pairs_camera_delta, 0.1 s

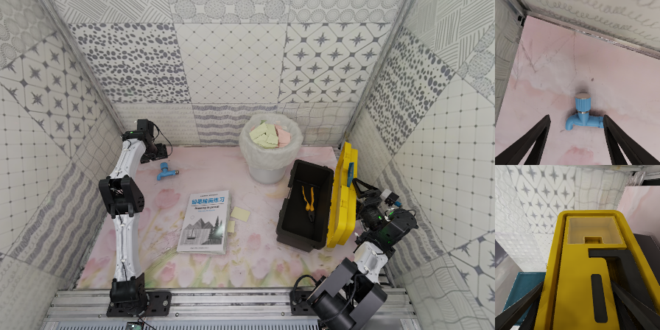R 359 84 754, -28 -72 64, 7 65 76, 86. L -434 -34 1050, -13 28 95, 95 -24 20, 74. Camera 887, 0 -63 -77

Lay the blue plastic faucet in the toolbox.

R: position x=+0 y=+0 z=+0 rotation rx=+0.0 ry=+0.1 rz=+0.1 grip=-41 | L: position x=+8 y=+10 z=+10 rotation rx=-1.4 ry=+0.9 rz=-0.1 grip=+1
